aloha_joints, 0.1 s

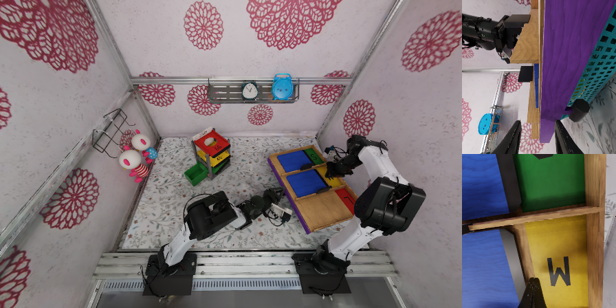R joints -23 107 92 -72 -11 -28, 344 -418 140, 14 14 -98, 11 -99 -12, 0. L joints -63 128 57 71 -8 89, 277 -181 119, 57 -82 -1, 0 1 -100, 39. Camera -61 61 800, 64 0 -77, -1 -100 0
[-1.097, 2.241, 0.991, 1.237, -0.132, 1.545, 0.42, -0.404, 1.862, 1.613, -1.262, -0.191, -0.491, 0.00]

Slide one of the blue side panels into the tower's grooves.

[-1.097, 2.241, 0.991, 1.237, -0.132, 1.545, 0.44, -0.403, 1.854, 1.623, -1.271, -0.191, -0.482, 0.00]
